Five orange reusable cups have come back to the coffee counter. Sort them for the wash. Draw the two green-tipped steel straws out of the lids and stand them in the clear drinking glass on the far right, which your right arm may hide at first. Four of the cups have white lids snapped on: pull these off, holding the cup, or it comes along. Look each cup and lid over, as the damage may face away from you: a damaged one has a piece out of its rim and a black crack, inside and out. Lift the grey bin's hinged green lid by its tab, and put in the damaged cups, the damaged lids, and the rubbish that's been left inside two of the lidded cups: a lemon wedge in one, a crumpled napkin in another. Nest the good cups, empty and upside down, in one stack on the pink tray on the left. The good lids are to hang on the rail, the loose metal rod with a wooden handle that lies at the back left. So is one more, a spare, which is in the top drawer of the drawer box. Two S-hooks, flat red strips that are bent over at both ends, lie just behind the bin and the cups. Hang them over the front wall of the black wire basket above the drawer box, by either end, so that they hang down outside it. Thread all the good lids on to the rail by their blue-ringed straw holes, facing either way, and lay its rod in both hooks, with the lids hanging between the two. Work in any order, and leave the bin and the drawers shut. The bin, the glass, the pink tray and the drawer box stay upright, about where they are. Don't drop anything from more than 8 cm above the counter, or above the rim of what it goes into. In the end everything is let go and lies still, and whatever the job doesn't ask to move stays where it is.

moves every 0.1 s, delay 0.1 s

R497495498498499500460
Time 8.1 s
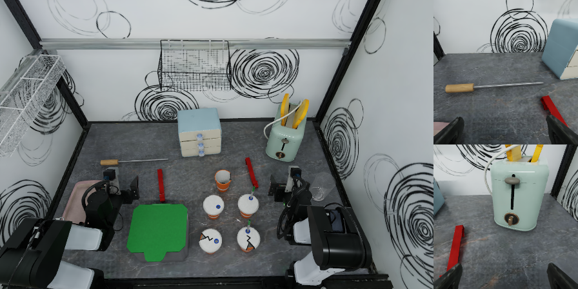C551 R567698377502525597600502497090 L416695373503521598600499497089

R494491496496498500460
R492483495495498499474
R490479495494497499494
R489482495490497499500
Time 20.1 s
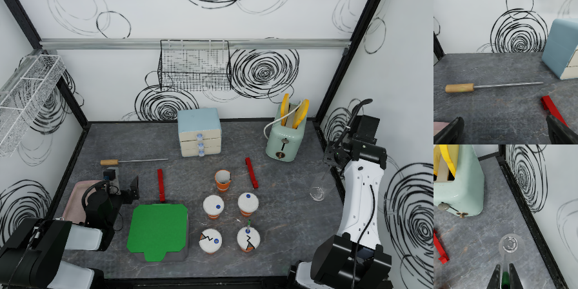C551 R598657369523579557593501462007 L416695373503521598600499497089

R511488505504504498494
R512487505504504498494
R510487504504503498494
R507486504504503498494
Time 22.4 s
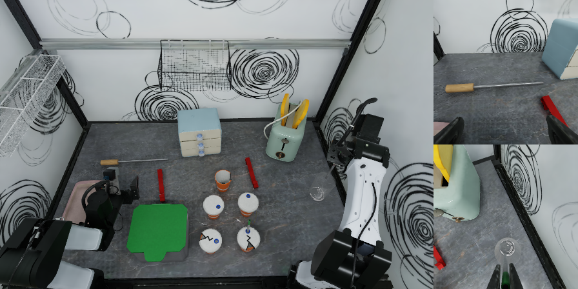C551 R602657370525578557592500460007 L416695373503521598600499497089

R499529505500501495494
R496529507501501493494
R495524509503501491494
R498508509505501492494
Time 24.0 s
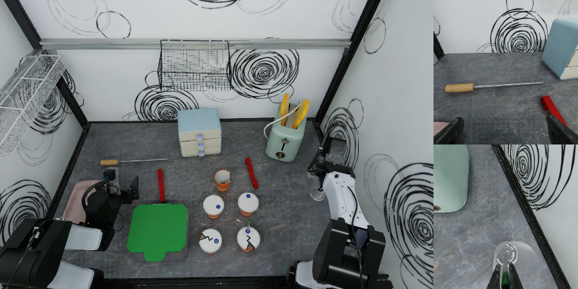C551 R598684373534578553591487461007 L416695373503521598600499497089

R499503504501502498494
R499503503
R500500502
R500498502
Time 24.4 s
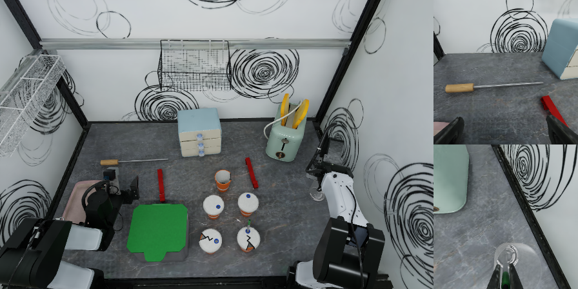C551 R598685374535577553591486461007 L416695373503521598600499497089

R500498502
R499498502
R499498502
R499498502
R500498501
R500498501
R500498501
hold
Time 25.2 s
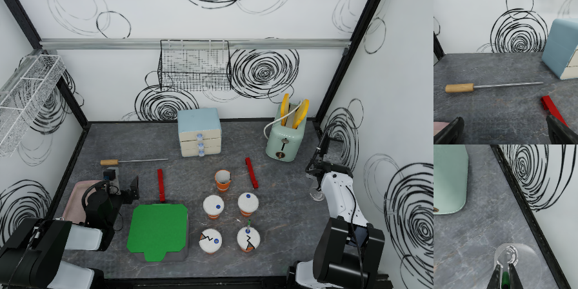C551 R598685374536577553591486460007 L416695373503521598600499497089

R500498501
R500499501
hold
hold
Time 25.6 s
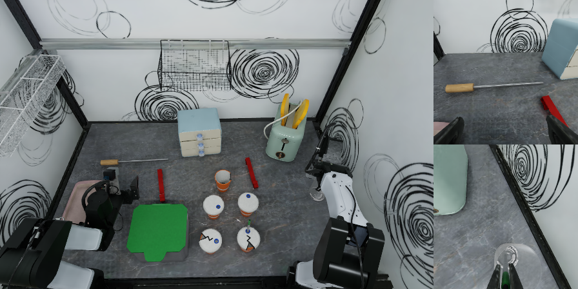C551 R598685374536577553590486459007 L416695373503521598600499497089

hold
hold
R499500500501500499539
R500500500500500500539
R500500500500500500527
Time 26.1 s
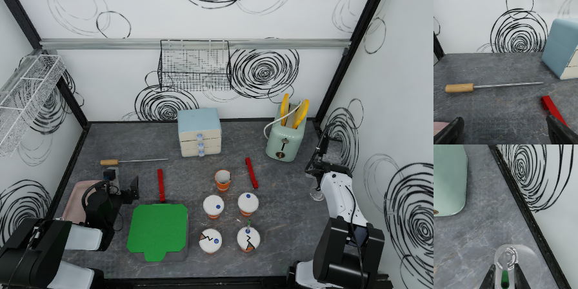C551 R598685375537576553590485459030 L416695373503521598600499497089

hold
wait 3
R499490497
R497481495
R493469490
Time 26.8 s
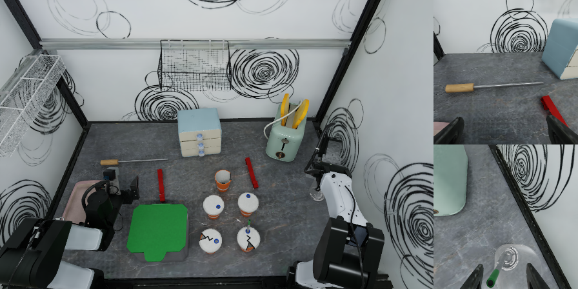C551 R598685374537577553590485459044 L416695373503521598600499497089

R491456487501499500500
R482455481501494500500
R475462475500490501500
R466474469497486502500
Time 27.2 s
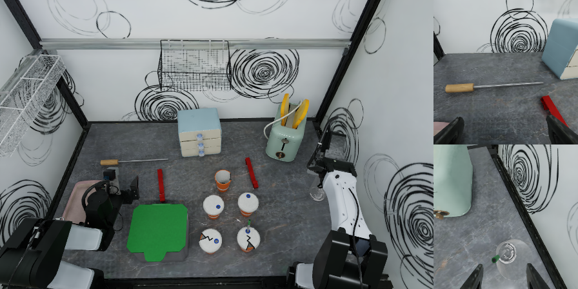C551 R595674372536575555591486460044 L416695373503521598600499497089

R462481468495483503500
R464484471496483503500
R463485470496482504500
R462484470496481504500
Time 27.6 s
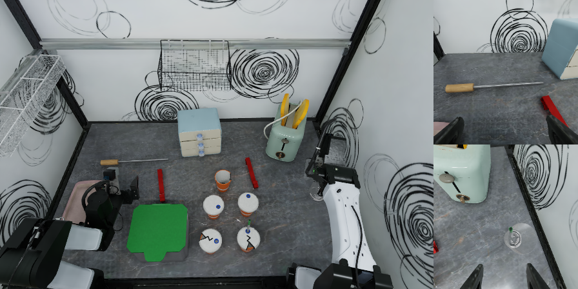C551 R586669364527576558595487473044 L416695373503521598600499497089

R459484468496480504500
R458485467497479504500
R457489465497479504500
R459492466497480504500
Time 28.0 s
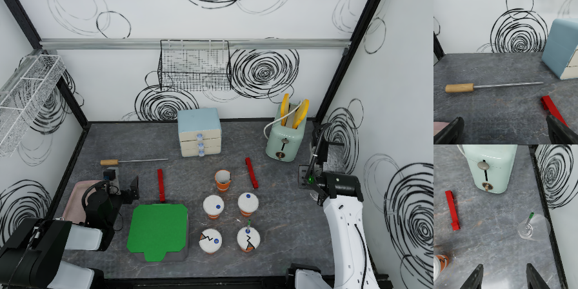C551 R575664356515578561599490490044 L416695373503521598600499497089

R459497466496480504500
R460502465496480504500
R460506465496480504500
R461512464495481504500
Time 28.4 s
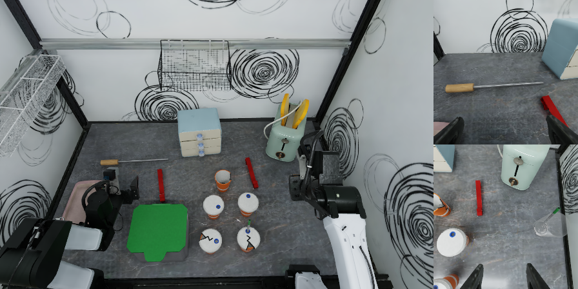C551 R563662347500578563599492509044 L416695373503521598600499497089

R462518464494481503500
R463521464494482503500
R465523465495483504500
R467524466495485504500
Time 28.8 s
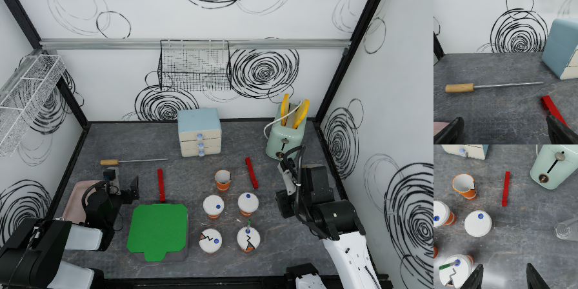C551 R550666338486579560595495530044 L416695373503521598600499497089

R469525468495486504500
R472523472495488503500
R478519476496491502500
R483515482498494502500
